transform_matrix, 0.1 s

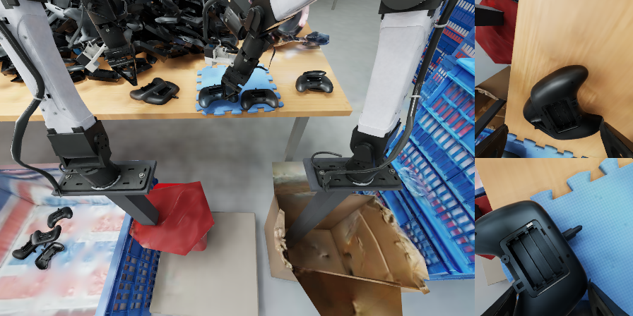R 291 7 50, 14 42 -90, 94 -35 -1, 69. L 328 310 79, -12 -11 -99, 93 34 -15, 91. Camera -249 -3 418, 59 -2 -81, -2 -100 1
right matrix: 0.321 0.936 0.144 0.291 0.837 -0.352 0.419 0.007 0.443 -0.014 -0.896 0.050; gripper: 0.069
left matrix: -0.349 0.930 -0.118 0.328 0.935 0.337 -0.115 0.310 -0.067 -0.151 -0.986 0.079; gripper: 0.091

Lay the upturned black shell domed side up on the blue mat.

right matrix: 0.359 0.915 0.185 0.295 0.810 -0.404 0.426 0.005 0.464 -0.003 -0.886 0.055; gripper: 0.065
left matrix: -0.337 0.922 -0.189 0.317 0.940 0.321 -0.114 0.308 -0.045 -0.216 -0.975 0.058; gripper: 0.092
